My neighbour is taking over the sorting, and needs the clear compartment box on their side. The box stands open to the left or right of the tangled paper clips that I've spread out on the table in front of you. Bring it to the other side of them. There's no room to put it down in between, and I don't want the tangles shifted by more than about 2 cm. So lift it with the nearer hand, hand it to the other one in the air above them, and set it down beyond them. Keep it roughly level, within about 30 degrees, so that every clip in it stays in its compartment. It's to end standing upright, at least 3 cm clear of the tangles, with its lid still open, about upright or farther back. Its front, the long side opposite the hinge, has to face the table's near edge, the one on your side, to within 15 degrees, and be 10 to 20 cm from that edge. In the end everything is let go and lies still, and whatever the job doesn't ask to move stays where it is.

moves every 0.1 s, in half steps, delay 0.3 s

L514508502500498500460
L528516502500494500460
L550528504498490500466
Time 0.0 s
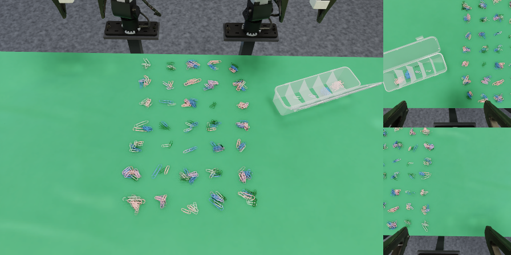C562 R434632396501588452400501501093 L568631395500588453400500500093

L562532504494490498485
L566534504490492498492
L564532500488494496500
L562534496486496496500
L560536494486496496500
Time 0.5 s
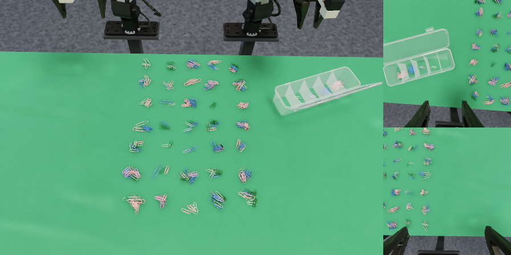C562 R434632396501588452400501501093 L578640397504590456400500490040

L560538492486496496500
L560536492484496494500
L560538490484496494500
L558540490484496494500
L558540490484496494500
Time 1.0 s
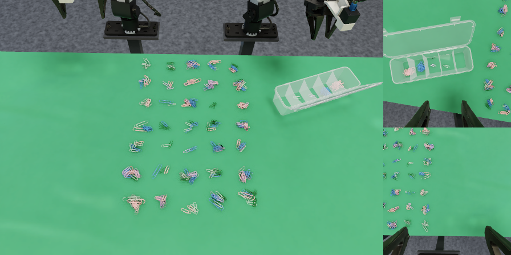C562 R434632396501588452400501501093 L591651399508589455402499482040

L558544488486496494500
L560548488486496494500
L560552486488496494500
L560556488488496494500
L560556486488496494500
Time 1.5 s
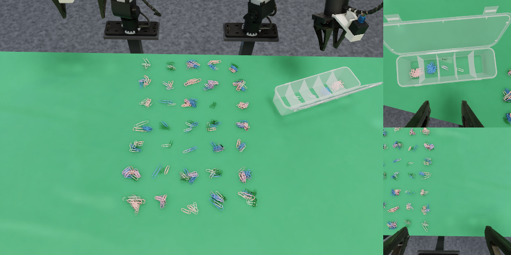C562 R434632396501588452400501501093 L603663401512587453403500474040

L556552486488498494500
L550544486488498494500
L542532486488500494500
L528516486490500496500
L524512488490502496500
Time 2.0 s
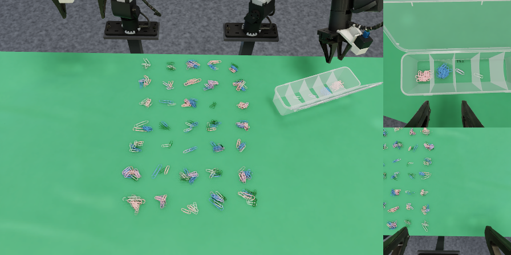C562 R434632396501588452400501501093 L613677402516586452405500469040

L520514490492502498500
L518518494494500498500
L516518494
L514516494
L514514496
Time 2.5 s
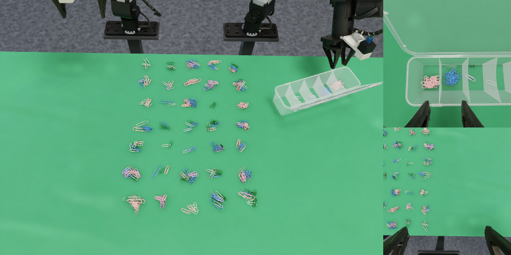C562 R434632396501588452400501501093 L618682401518585450406501467040

L512514496494500500500
L512514496
L508510496
L506506496
L502502496
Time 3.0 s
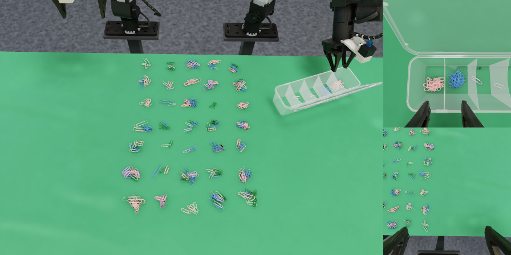C562 R434632396501588452400501501093 L620685401519584449406501466040

L500500496
hold
hold
hold
hold
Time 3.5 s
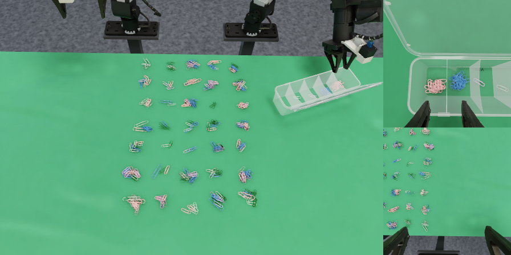C562 R434632396501588452400501501093 L620685400520583448406501466040

hold
hold
hold
L506516490
L514534482
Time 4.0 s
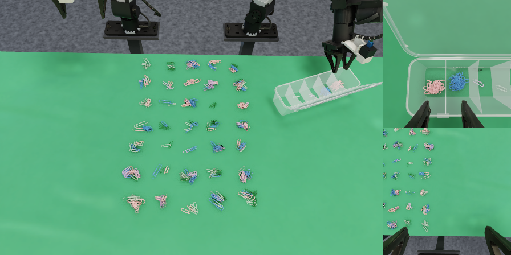C562 R434632396501588452400501501093 L620685400519583447406500467040

L516554468
L518562458
L516550456
L518536458498498494500
L514518472498496494500
L512512482500494496500
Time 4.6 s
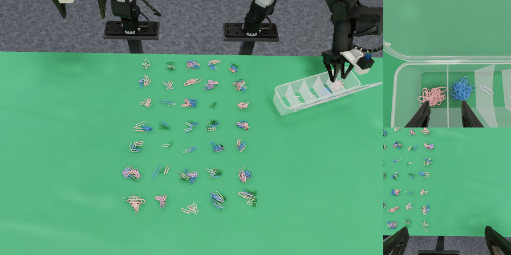C562 R434632396501588452400501501093 L622696396516584448405498468040

L506506490500494498460
L504504494502496500460
L500502496502496500484
hold
hold
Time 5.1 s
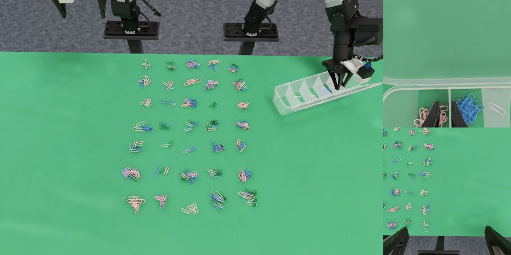C562 R434632396501588452400501501093 L624699392518583447405500468002

hold
L498496498
L498488498
L498470500
L498454500
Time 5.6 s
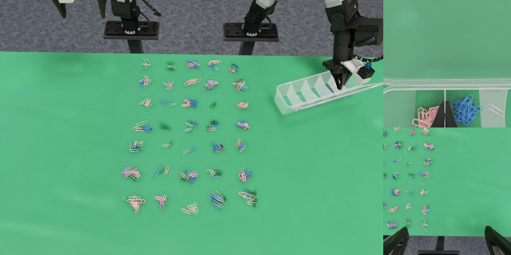C562 R434632396501588452400501501093 L625699392519583447405501467002

L498432500
L500410496
L504414492494500496499
L506428488492500494499
L502452492492500494499
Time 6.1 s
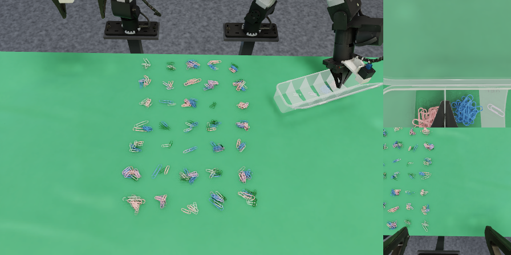C562 R434632396501588452400501501093 L623696394516586451406499466002

L502464492494500496499
L504462490492500494499
L506460490492500494499
L508462488492502492499
L508468488492502494499
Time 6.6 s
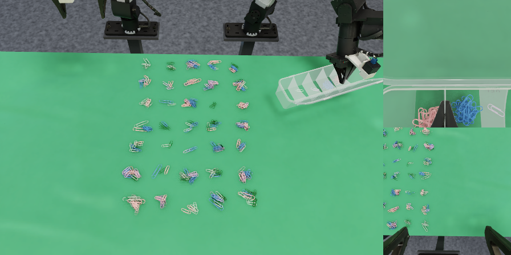C562 R434632396501588452400501501093 L623692394516586451406498466002

L506482492494502496499
L500494496
hold
hold
R506504500500500500460 L484500496
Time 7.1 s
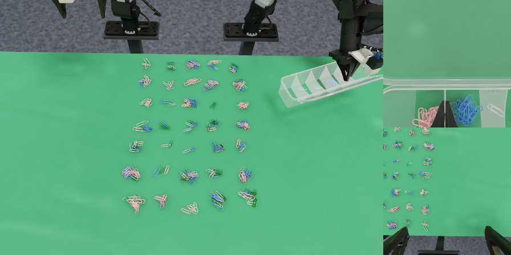C562 R434632396501588452400501501093 L625687392519584449406501466002

R512508500500500500460 L468498496498504500499
R522516498498500498466 L442498494500506500499
R532516496494502498486 L420504497502506502499
R534514496492504498493 L412508501502506502499
R532510494490504498500 L414512505504502502499
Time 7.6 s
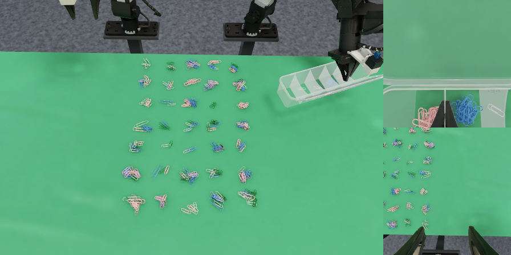C562 R436634396501589454400501500047 L621685391518583447405501469002

R528512490490506498500 L420514507506500502499
R526516490490508498500 L422514507506500502499
R526516490490508498500 L424516509506498502499
R526516490488508498500 L424518511508498502499
R524514488488506498500 L424520511508498500499
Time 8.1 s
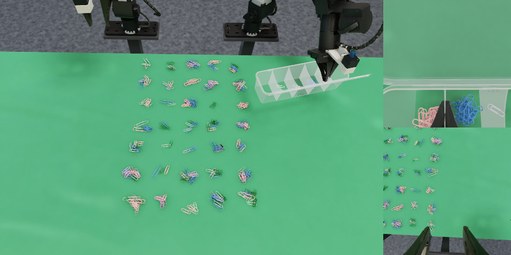C562 R443639396504588453400503498041 L602683388513581443402500478002

R524516488488506498500 L424520511510496500499
R524516486488506498500 L426522511510496500499
R524518486488506498500 L428520511510494500499
R524516488488506498500 L432522511508494500499
R522516488488508498500 L432522513508494498499
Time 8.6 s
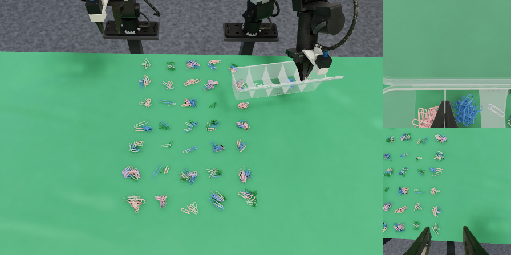C562 R449646396504588452400505499041 L583682387509581442401500485002

R522516488488508498500 L434522512508494498499
R522518486488508498500 L436520510508494496499
R522518486488506498500 L438520508508492496499
R522518486488506498500 L440520508506492496499
R520518486488506498500 L442518504506492494499
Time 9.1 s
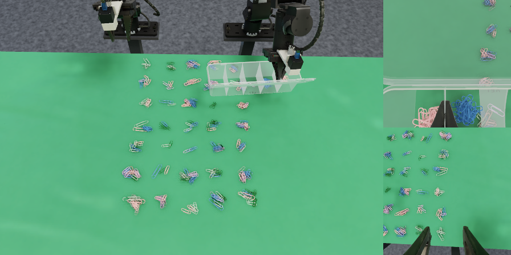C562 R454652396505587451400505500041 L564682386504582443400499492002

R520518486488506496500 L442516502504492494499
R520518486488506496500 L442516498504492492499
R522518486488506496500 L442512492502492492499
R522518486488506496500 L442506486500490492499
R522518486488506498500 L442504482498490494499
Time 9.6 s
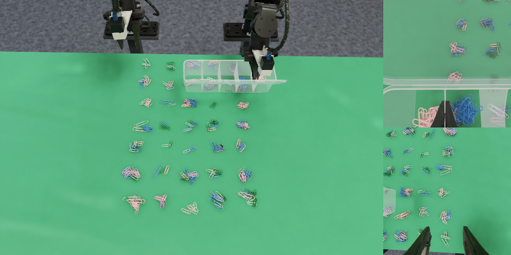C562 R459660396505586450400506500041 L545683387499583445400498499002

R512506488488506498500 L470504484498488494499
R512504486488506498500 L474504484498488492499
R510504486488506498500 L476504484498490492499
R512508490490504498500 L470504484498492490499
R508502492490504498500 L484506488498492492499
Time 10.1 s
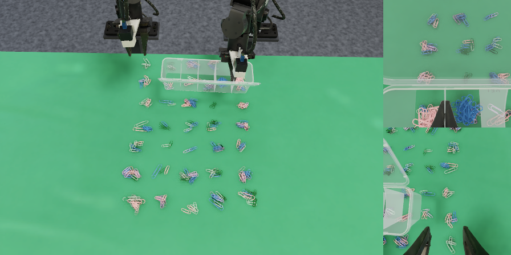C562 R463665395505586449400507501041 L532684387497584446400498502002

R506500490490504498500 L492506488498490490499
R506498490490504498500 L496506488498490490499
R506500492492504498500 L492506486498492490499
R506498492492504498500 L494506488498492490499
R506498492492504498500 L500508488496492490499
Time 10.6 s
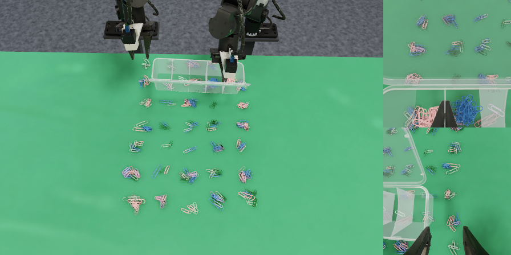C562 R465668395506585447400507501041 L524683386497584446400498503002

R506498492492504500500 L500508488496492490499
R504500494494504500500 L500508486496492490499
R504500494494504500500 L498506484496492490499
R502500494494504500500 L502504484496492490499
R502498494494502500500 L508504486496492490499
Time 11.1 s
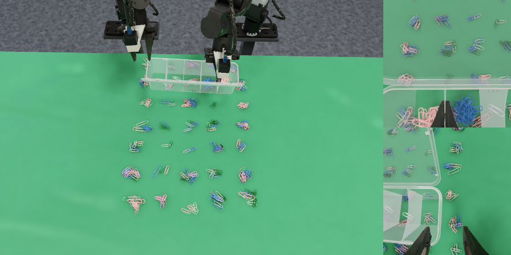C562 R466669395506584446400508501041 L520684386496584446400498504002

R500496494 L514506486496492490499
R500494494 L516508488496492490499
R500494494 L516508488496492490499
R500494494 L516508488496492490499
R500494496 L514506490498494490499
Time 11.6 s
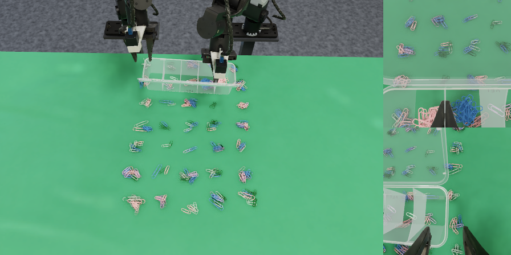C562 R466670394506584446400508502041 L518683386496584446400497504002

R500496498 L510502490498496494499
L504498492
L502496496
L500498498
L500498498
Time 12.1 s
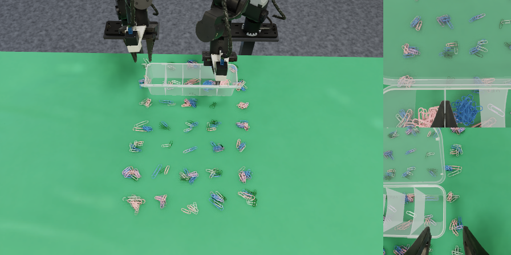C562 R466669394505583444400508502041 L520685384501584445400502501002

hold
R506524484502500498500
R512544472
R514552468502500496500
R512550466
R512536466
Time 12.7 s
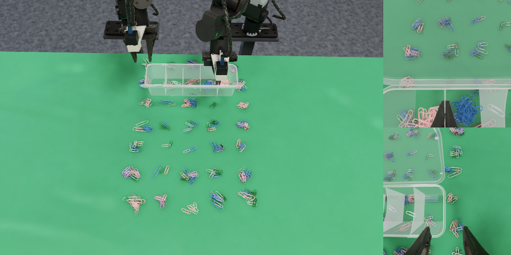C562 R467671392505583444400508502041 L520684384501583445400502501002

R510530466
R508528472
R504524476
R502516482
R502516484
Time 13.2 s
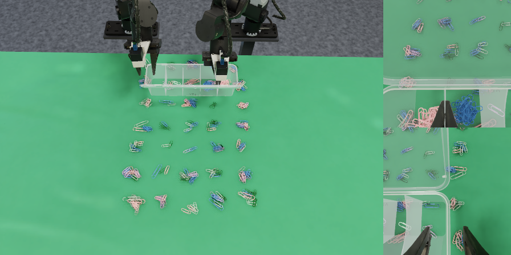C562 R469680388506583444400509502041 L520684384501583445400502501002

R502520486
R500524488
R498526488
R498522488
R500518492504498500460
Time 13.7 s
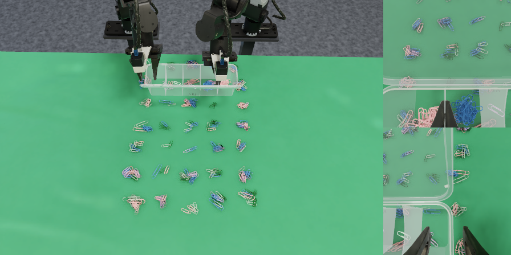C562 R469682385506582443401510503041 L520684384501584445400502501002

R500514494504498500460
R498512498504498500484
R502510498
R502510498
R504510498
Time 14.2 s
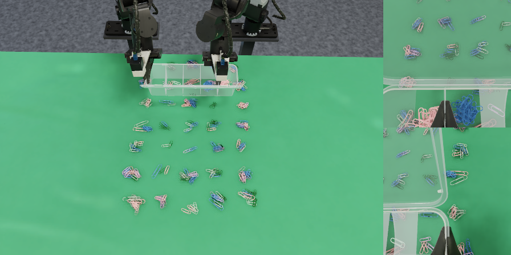C562 R468683384505582443400509504002 L521684384501584445400502501002

R504510500
R502508500
R500504502 L496498500
R498504502 L494498500
R498504502 L494498500
R498502502 L494498500
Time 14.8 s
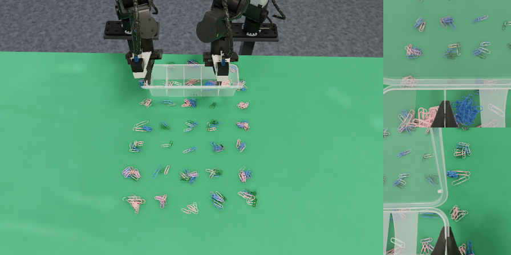C562 R469684384507582444401510503002 L521685384502584446400503500002

R498502502 L494498500
R498502504 L494498498
R498502504 L494496498
R498502504 L496496498
L496496498
L496496498
R498502504 L496496498
L496496498498500502538
L496498498498500500538
L504500502500498498524
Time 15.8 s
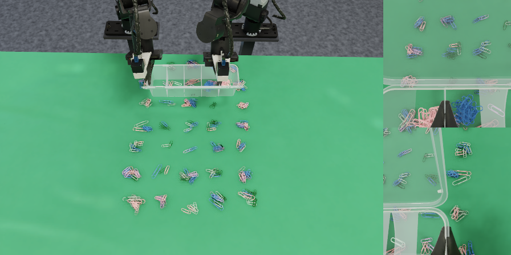C562 R469684384507582444401510502002 L521685384503584446400503500002

R506478484488502494499 L522512512506496492500
R508474478486502492499 L528518516508494490500
R508474478486502492499 L526518516510496490500
R508476480486502492499 L524500528508496490500
R506478484488502494499 L520480536506496492500
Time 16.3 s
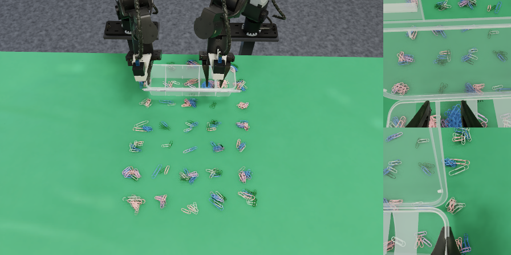C562 R468688387505587450400506502002 L517682382497581442400498503038

R504484490492502496499 L514452546504496494500
R502494496 L508434552
L506432552
R484502502 L534446538508496498500
R468502502 L564460524512494496500
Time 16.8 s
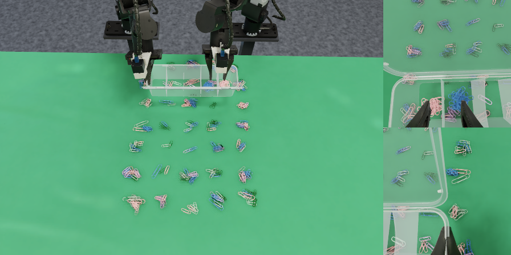C562 R469684384507583445400509502002 L519676388499582443400501503038

R440502502 L582468513518496496500
R426506507 L582468511518500496500
R420512511504492502499 L574470513520506498500
R424514513506488502499 L570474515520510498500
R428514513506486502499 L572478515522510498500
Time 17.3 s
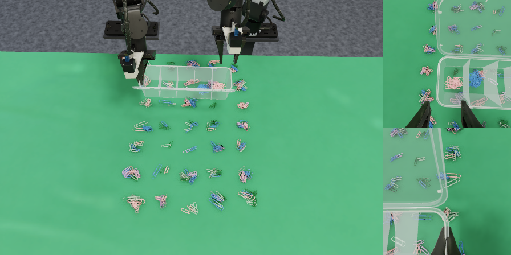C562 R460683382504582443401510507002 L531665391502584446400501497038

R432514515506484500499 L572480515522512500500
R434516518506482500499 L566486514520512500500
R436516518506482500499 L558490514520514502500
R438516518506482498499 L540498512518514502500
R440518516508482496499 L530504508516514502500
